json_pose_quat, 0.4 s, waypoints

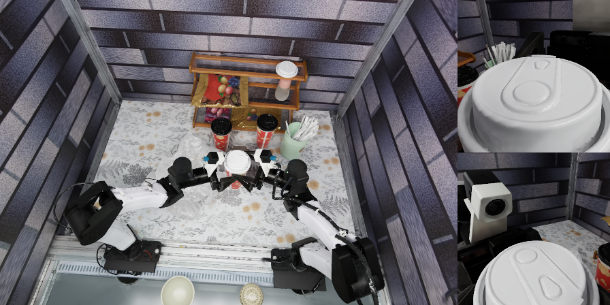R 249 -72 265, 34 94 -3, 94 -34 -4, 94. L 251 -43 234, 34 -94 -4, -94 -34 1, 78. Camera -161 -34 1002, 53 1 -85, 6 -100 2
{"right": {"position": [0.249, -0.072, 0.265], "rotation": [0.412, -0.593, -0.402, -0.563], "gripper": 0.094}, "left": {"position": [0.251, -0.043, 0.234], "rotation": [0.400, 0.592, -0.410, 0.567], "gripper": 0.078}}

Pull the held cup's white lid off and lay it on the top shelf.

{"right": {"position": [0.255, -0.060, 0.274], "rotation": [0.407, -0.583, -0.404, -0.575], "gripper": 0.095}, "left": {"position": [0.252, -0.043, 0.234], "gripper": 0.076}}
